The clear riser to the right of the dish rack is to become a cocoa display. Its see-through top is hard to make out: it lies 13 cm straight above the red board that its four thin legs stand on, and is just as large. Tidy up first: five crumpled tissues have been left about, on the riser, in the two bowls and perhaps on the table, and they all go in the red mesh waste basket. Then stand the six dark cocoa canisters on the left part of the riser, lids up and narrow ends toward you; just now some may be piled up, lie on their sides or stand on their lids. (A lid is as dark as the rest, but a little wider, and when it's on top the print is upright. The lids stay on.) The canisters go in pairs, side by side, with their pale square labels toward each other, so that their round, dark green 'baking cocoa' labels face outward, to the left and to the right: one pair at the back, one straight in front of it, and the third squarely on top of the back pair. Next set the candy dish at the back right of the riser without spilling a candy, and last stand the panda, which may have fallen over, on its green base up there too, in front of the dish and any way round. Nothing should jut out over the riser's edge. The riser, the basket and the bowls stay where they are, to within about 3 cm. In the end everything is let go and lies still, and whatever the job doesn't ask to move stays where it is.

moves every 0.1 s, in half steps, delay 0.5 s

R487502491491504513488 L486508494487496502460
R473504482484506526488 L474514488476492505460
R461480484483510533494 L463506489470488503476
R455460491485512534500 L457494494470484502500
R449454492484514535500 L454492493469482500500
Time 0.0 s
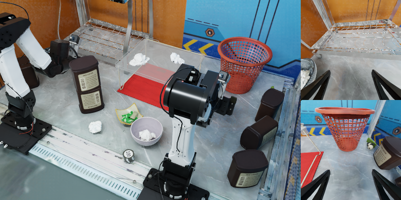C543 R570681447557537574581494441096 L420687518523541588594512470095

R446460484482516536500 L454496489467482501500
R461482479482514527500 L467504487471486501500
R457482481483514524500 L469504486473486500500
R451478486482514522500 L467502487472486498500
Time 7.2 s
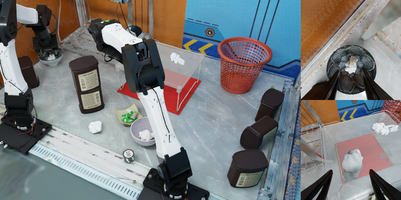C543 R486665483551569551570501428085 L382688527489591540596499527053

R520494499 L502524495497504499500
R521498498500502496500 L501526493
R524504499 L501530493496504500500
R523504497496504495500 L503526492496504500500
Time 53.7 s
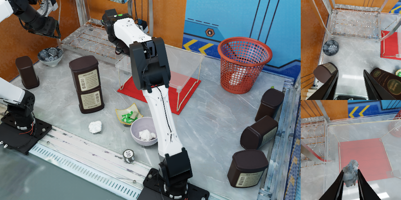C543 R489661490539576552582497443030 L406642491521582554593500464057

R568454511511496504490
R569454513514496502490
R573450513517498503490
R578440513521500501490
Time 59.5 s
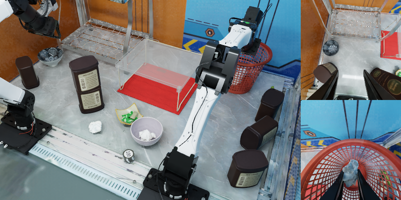C543 R598663498532571563587503452029 L406642491521582554593500464057

R510482515508502494490
R510482515508502494490
R510482515509504496490
R510484515509504496490
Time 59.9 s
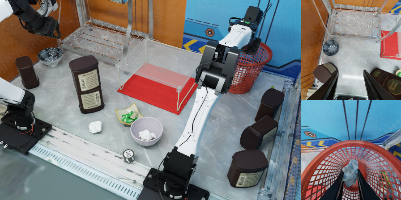C543 R598662498533570563587503452029 L406642491521582554593500464057

R510484515509504496490
R513476522514504493540
R517468530517506489540
R517468530517506489540
R514474524514506493513
R505462502511506495507
R495446480508508498500
R467426456506516504500
R443400430504524507500
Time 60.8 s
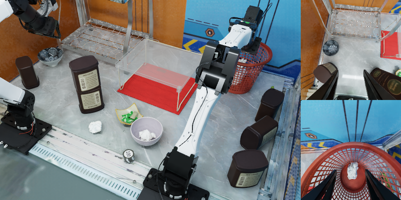C543 R599661499533569564588503452068 L406642491521582554593500464057

R430386430505524506500
R424394441509522505500
R418426451505518506500
R419462453501518506500
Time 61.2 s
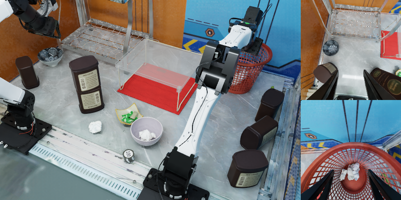C543 R598662498533570564587503451078 L406642491521582554593500464057

R423476451499516507500
R423474448501516506500
R449464465505514502500
R450462467507514501500
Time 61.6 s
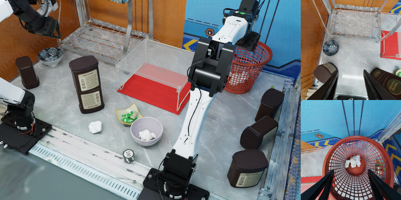C543 R588649488535571561583507445078 L406642491521582554593500464057

R445468465506514499500
R429480455503512501500
R446474467504510500500
R448472467506510499500
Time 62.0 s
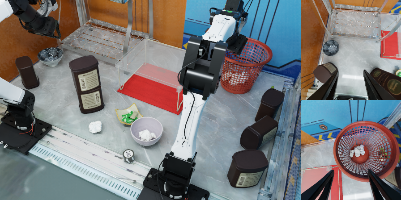C543 R575650481532576556581508442078 L406642491521582554593500464057

R447478464506512499500
R431488456503510501500
R447482468504510500500
R449482469506510499500
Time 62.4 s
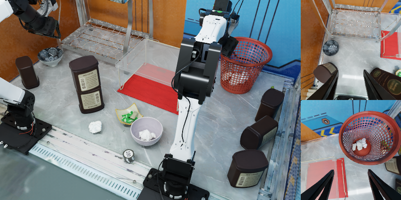C543 R565649475531578554580509440078 L406642491521582554593500464057

R448488463506510499500
R431496456504508500500
R448486467506506499500
R451484468506508499500
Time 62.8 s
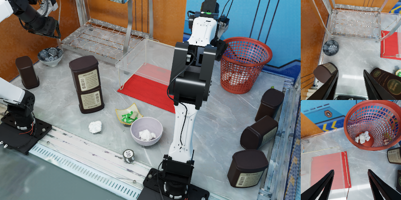C543 R555650470530580552579510440078 L406642491521582554593500464057

R449490465505508497500
R434500457504504498500
R450496467505504497500
R455494467505506497500
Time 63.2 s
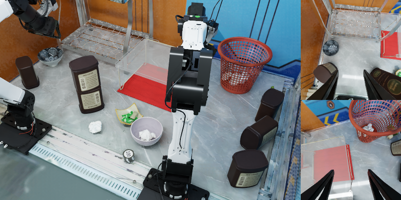C543 R544652465527582551580510440078 L406642491521582554593500464057

R452496466507506496500
R435502458505502497500
R455496467505502497500
R458494469507502496500
